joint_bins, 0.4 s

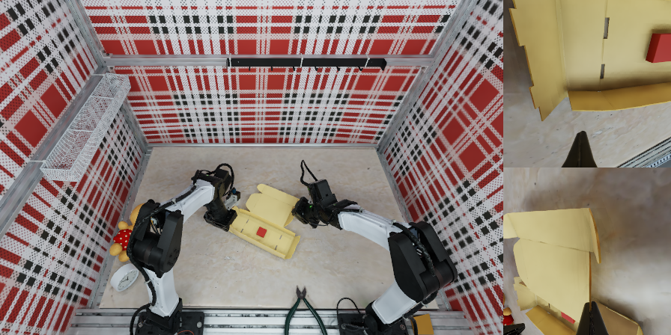R joints 25 97 56 -16 -13 58, 349 -101 73, 38 43 -82, -38 -74 -56, 1. L joints -20 108 77 -62 15 8, 293 153 65, -15 -22 -97, -44 -86 26, 0. Camera -96 57 911, 62 1 -78, 1 -100 0

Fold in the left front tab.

128 128 128 128 128 128 0 123 149 136 141 128 122 0
